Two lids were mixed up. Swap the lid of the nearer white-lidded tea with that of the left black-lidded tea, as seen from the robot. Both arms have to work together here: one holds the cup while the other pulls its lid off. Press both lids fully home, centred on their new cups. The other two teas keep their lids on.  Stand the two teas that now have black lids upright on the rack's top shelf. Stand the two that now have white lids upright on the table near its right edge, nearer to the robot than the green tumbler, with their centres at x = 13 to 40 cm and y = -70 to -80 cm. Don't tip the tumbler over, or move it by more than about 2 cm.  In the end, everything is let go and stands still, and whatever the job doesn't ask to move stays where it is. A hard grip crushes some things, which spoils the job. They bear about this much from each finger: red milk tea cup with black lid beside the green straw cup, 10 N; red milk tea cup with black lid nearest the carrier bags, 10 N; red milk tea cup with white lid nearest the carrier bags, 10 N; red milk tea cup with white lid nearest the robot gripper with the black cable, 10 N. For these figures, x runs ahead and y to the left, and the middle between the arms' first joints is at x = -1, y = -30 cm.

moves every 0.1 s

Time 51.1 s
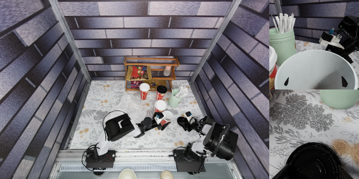C550 R601724347462566565586500550071 L561694341591503541541500409079

R501499500500500500495
R501499500500500500495
R501499500500500500509
hold
hold
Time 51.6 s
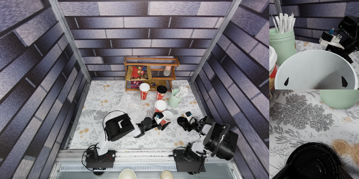C550 R601724347462566565586500550071 L561694341591503541541500409079

hold
hold
hold
hold
hold
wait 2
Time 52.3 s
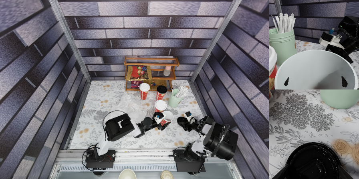C550 R601724347462566565586500551071 L561694341591503541541500409079

hold
R501486500
R502473499
R500457496501499500500
R497450492499497501500
R485442484497491504500
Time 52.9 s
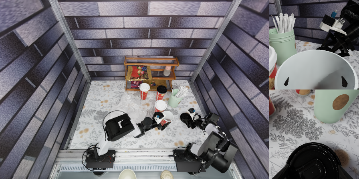C550 R604707349465564568585491552071 L561694341591503541541500409079

R475436479494485506500
R466430476494480508500
R461427473493477509500
R455435472493475509500
R450443472492473510500
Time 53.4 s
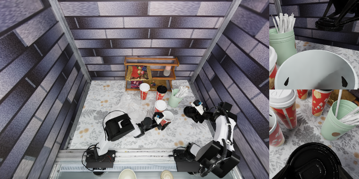C550 R597676345453566559571488570071 L561694341591503541541500409079

R445463472490472509500
R446477473490471508500
R450493475490473505500
R456502478491475503500
R467506483493480502500
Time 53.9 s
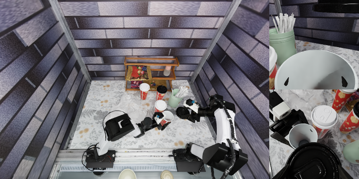C550 R578668338434567533540495591071 L561694341591503541541500409079

R477508487494485501500
R489507492495492500500
R494505495496496500500
R498504496496498501500
R498504497496499501500
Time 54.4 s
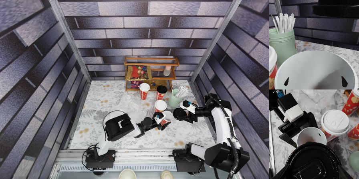C550 R574669337431568526531495595071 L561694341591503541541500409079

R498504497496499501500
R498504497496500501500
R498503497496500501500
R499503497497500501500
R499503498
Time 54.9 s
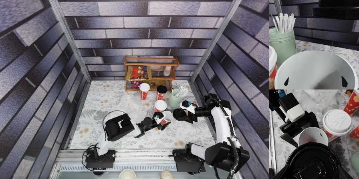C550 R574669336431568524531497595071 L561694341591503541541500409079

R500502498
R500502499
hold
hold
hold
hold
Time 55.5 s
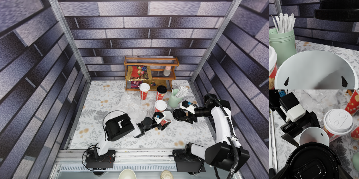C550 R574670336431568523531499595071 L561694341591503541541500409079

hold
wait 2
R491502504502499502500
R481505508503499504500
R471506513506499506500
R466503518509500508500
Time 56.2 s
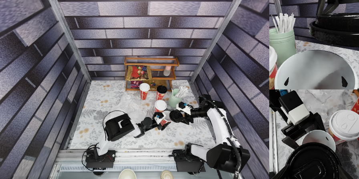C550 R568674335429567519527501596071 L561694341591503541541500409079

R466499523511501510500
R466497526512502511500
R474497524510503509500
R481497520508503506500
R490496516506503504500
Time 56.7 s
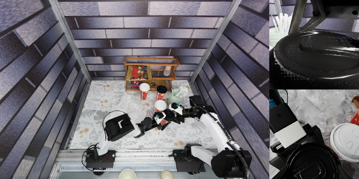C550 R558679339425562523527498596071 L561694341591503541541500409079

R496498511503503501500
R499502507501503499500
R501505505500502497500
R503508503499502496500
R504511501498502496500
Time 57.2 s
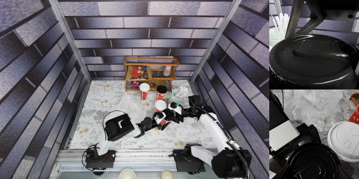C550 R558680341427563524530497595071 L560694341591503541541500409079

R504514499496502495500
R504517498495502495500
R504518496493502495500
R505519495493503494500
R505519495493503494500
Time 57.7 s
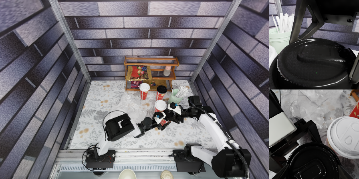C550 R559682341429566524531498595071 L560694341591503541541499409079

R505518495493502495500
R505517494493502495500
R505517494494502495500
R505517494494502495500
R505517494494502495500
R505517494493501495500
R505517494493501495500
R505517494493501495500
R505516494493502495500
R505516494493502495500
R505517494493502495500
R505517494493501495500
R504517494493501495500 L499500500500500499500
R502517493494501495500 L498500499501500498500
R501516492494502495500 L497500498501500497500
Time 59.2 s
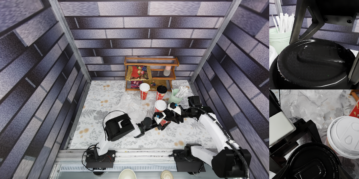C550 R559682341428565524531499595071 L560694341591503541541499409079

R500517492494502494500 L496500498502500496500
R501517492494502494500 L496500499502500495500
R501514494496501494500 L497500499501500495500
R502514494496501495500 L498499499500500496500
R503513495496501495500
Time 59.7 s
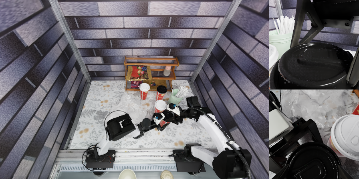C550 R557684340429567523532501595071 L559694340592499540540501408079

R503513495496501495500
R503513495496501495500
R504513495496501495500
R504513495496501495500
R504513495496501495500
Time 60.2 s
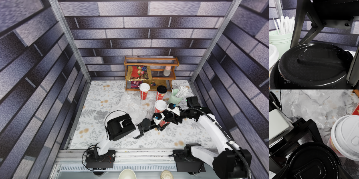C550 R557684340429567523532500595071 L559694340591498540540500409079

R504513495496501495500
R504513495496501495500
R505513495496501495500
R505513495496501495500
R505513495496501495500
R505513495496501495500
R501504498499500498515
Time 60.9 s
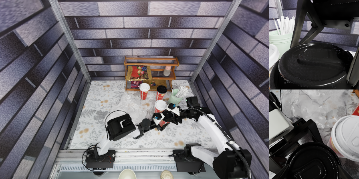C550 R557684340429567524532500595074 L559694340591498540540500409079

R498495500502499502515
R498495499502498502510
R498496498
R497486499502498502500
R497476499503498502500
R499466499503498504500
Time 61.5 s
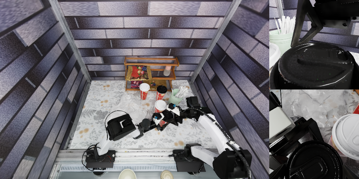C550 R557683339430568522532503595086 L559694340591498541541498409079

R501456501505498506500
R502454504508498507500
R502458503508498509500
R498467502507497509500
R495473503507497508500
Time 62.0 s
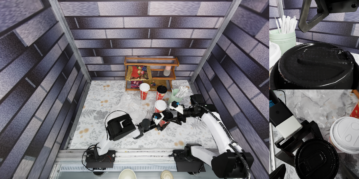C550 R560677338430568521533504594086 L559694340591498541541497409079

R494475505508497507500
R494475507509498507500
R494475508510498507500
R494474509510498507500
R495477508509498506500
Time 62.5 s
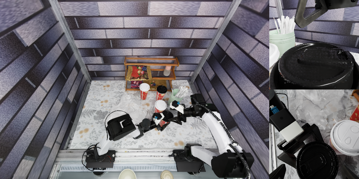C550 R559674338427565522532503595086 L559694340591498540540498409079

R496483506507498505500
R497491503504499503500
R498496501
hold
hold
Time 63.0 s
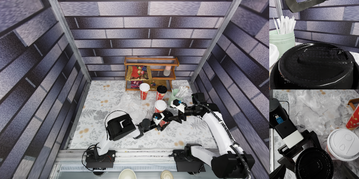C550 R558670339425561524530500595086 L559694340592498540540499408079

hold
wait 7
R506499498501500501500
R512496497501500503500
R519490494502500506500 L496490498
R521486489503498510500 L491481496
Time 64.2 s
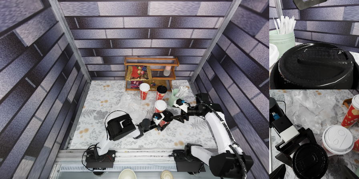C550 R564669340425559529534498594086 L559694340592499540540499408079

R517485487503496513500 L483469493
R511485485503494515500 L475457491
R500485487504494517500 L466441491502500497500
R493484489506495519500 L458433492502501496500
R482484494507497522500 L452431499501501497500
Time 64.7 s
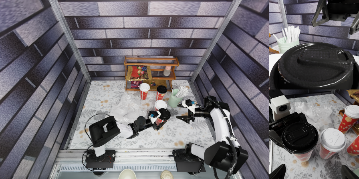C550 R569664338416546531533497594086 L547677338591499541541500409079

R476487499506499526500 L452434504500502498500
R468491504506500528500 L455442514499504500500
R464489510508501529500 L459452519498505502500
R463485515509502529500 L466457524497506503500
R463480523510503530500 L472455523498507501500
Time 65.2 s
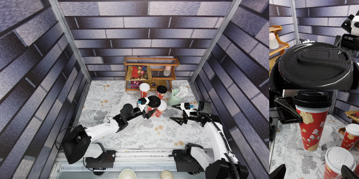C550 R558664338408521534535497594086 L529654349590499544544500410079

R456480526509502530500 L478457517499508500500
R448480524509502531500 L481461512499508499500
R444477521511503529500 L486467505500508498500
R443474519511505528500 L489470501501507497500
R446470515512506526500 L494475495502506497500
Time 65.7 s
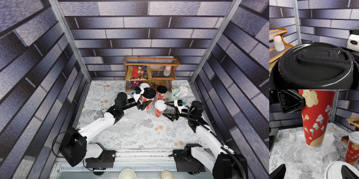C550 R546667346405508531532502595086 L522646357591502541541499409079

R453468513511507524500 L497478493502505496500
R466468511510508520500 L499479492503504496500
R482470512509509515500 L498478494503502495500
R500476512508510510500 L498477495504502495500
R503486510505509506500 L498475495504501494500
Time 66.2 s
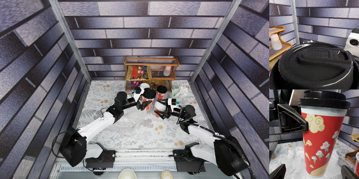C550 R534660347406491532532501595086 L522646356592504539539498408079

R503493508503506504500 L497477495505501495500
R502497506502505502500 L497481496504501496500
R502499505501505502500 L499488498503501497500
R502500505501505502500 L500495501
R501500504501504501500
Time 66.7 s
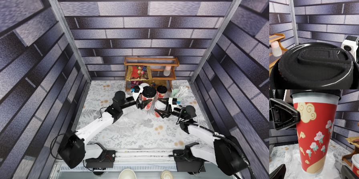C550 R535658349407487535535499593086 L521640355593498537537500407079

R501502502 L500502501
R501504501 L500503501
R500504500 L501504502
R500503499 L501504501
L501504501
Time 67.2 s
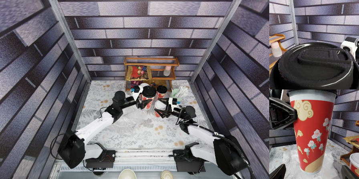C550 R535659349408487537537500593086 L521640355593498537537500407079

L500504501
L501504501
L501504501
L500504501
R490499502499499499500 L500504501
R481499505 L500503501
R473497509497500499500 L500503501
R471493515498502499500 L500503501
R474489517500503499500 L500502501
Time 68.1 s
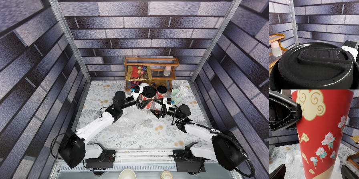C550 R526660349406490534534502594086 L521640355593498537537500407079

R476490518500504499500
R481492517500504500500
R484492515500503500500
R491492512
R496490509
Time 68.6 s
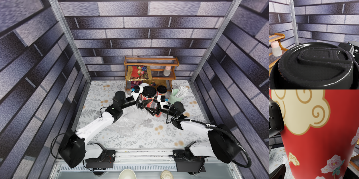C550 R519660353407492535535503594086 L521640355593498537537500407079

R498491506
R498491504
R498491504
R498491504
R499492503501501501495
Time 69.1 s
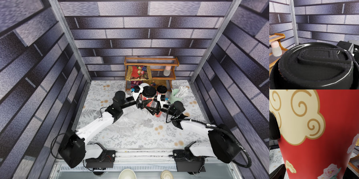C550 R519658354407491536536502593085 L521640355593498537537500407079

R499496502501501501495
R500500501500500500495
R500500500500500500495
R500500500500500500495
R500500500500500500495
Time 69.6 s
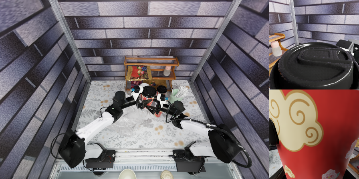C550 R519657354408490537537502593076 L521640355593498537537500407079

R500499500500500500495
R500500500500500500495
R500500500500500500495
R500499500500500500495
R500499499500499500495
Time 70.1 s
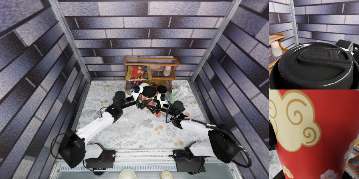C550 R519657354408490537537502593069 L521640355593498537537500407079

R500499499500499500495
R500500499500499500495
R500500499500499500509
hold
hold
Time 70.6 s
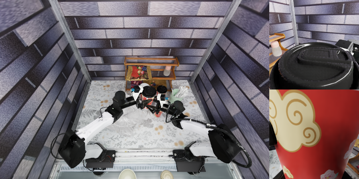C550 R519657354408490537537502593069 L521640355593498537537499407079

hold
L500500499500500500516
L500500499500500500516
L500501499500500500510
hold
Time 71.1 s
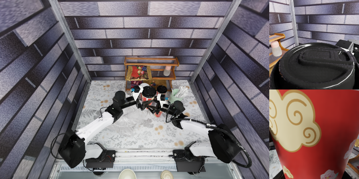C550 R519657354407491536536502593069 L521640355593498537537499407094

hold
hold
L489498495
L479496490
R511496506501503500500 L458492488500497500500
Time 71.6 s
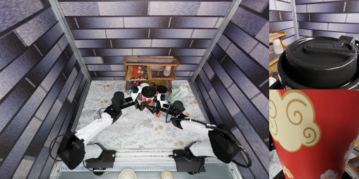C550 R519657354407491536536502593069 L517642355592499539539499408094

R522494512501506500500 L445486486500495501500
R534486528501512500500 L437486499499488503500
R541478539501516501500 L437491513496483506500
R537471553501519501500 L441500527492478508500
R531470563501520501500 L444502535491476509500
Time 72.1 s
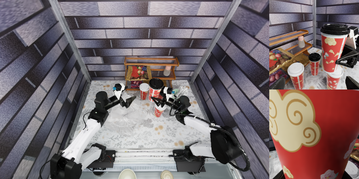C550 R532650369415488552552500585069 L491637360580503559559499420094

R526474571499521500500 L452496531493477507500
R527481576497524500500 L457493528495479506500
R529484577496525500500 L467495522495483505500
R530482577497526500500 L473497519496486505500
R531480578498527500500 L483497511497491504500
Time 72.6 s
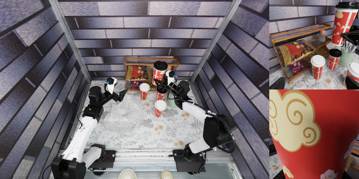C550 R540637398432486572572500569069 L477636370564511576577498436094

R533481578498527500500 L490496506499495503500
R534483578497527500500 L495494502500498502500
R535484578497528499500 L497492501
R535484577496528499500 L498491501
R534486576496528499500 L498490501
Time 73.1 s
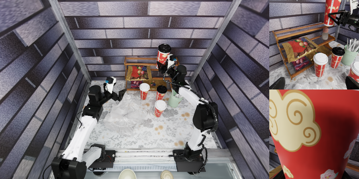C550 R549624429456483588589499545069 L476636371562514577578497438094

R532494570495525500500 L498491500
R530503565494523500500 L499496500
R523518555493518499500
R518527548493515499500
R511537539494510499500
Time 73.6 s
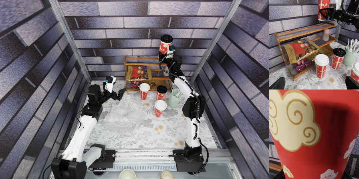C550 R556622451475484595597500525069 L475635371561513578579499438094

R508539535495507499500
R506535527496505499500
R505528522498504499500
R506516513499504499500
R507506507500504500500
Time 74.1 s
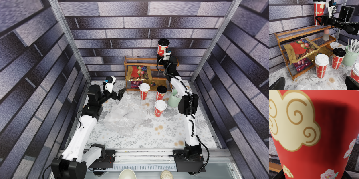C550 R556633460478488597597500523069 L475635371561513578579499438094

R507502503500503500500
R507501502500503500500
R506502502
R506502503
R506502502
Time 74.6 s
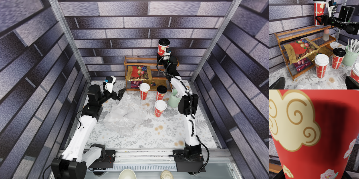C550 R556632460479488597598500521069 L475635371561513578579499438094

R504502502
R503504502
R500504502
R499504501
R499504501
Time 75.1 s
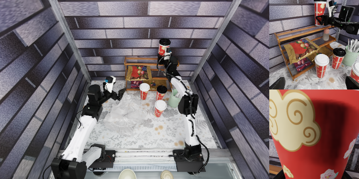C550 R558633461481488597598500520069 L475635371561513578579499438094

R499502500
hold
R499502500
hold
hold
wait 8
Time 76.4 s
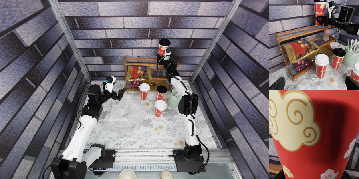C550 R558633461481488597598500520069 L475635371561513578579499438094

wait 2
R499503500
R499507500
R499509500
R500507499
R500501498
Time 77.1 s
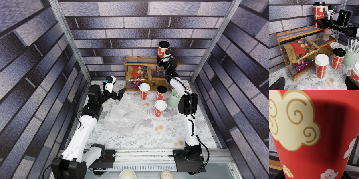C550 R557638461481489597598500520069 L475635371561513578579499438094

R499499497
R500499497
R500499498
R500499498
R500499498
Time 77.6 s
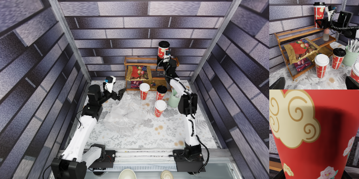C550 R557638461481486597598500520069 L475635371561513578579499438094

R500499498
R499500498
R500500498
R500499498
R500500498
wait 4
